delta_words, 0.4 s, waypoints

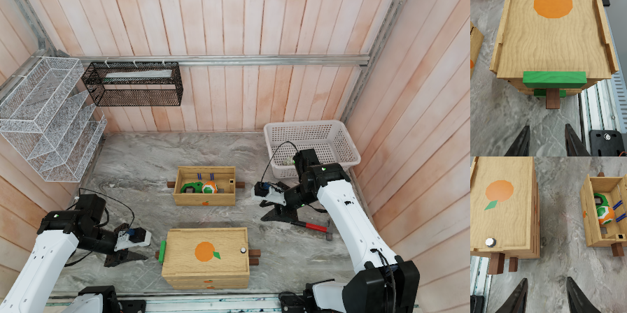R 86 665 338, -69 72 -1, -1 0 100, 41. L -256 720 242, 70 71 2, 3 1 -100, 33. Camera 882, 0 77 63, 100 0 0

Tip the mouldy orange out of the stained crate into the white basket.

R left 29 down 23 away 110 tipaway 1 cw 1 tipleft 1 open 1 L up 4 near 3 tipaway 0 open 1
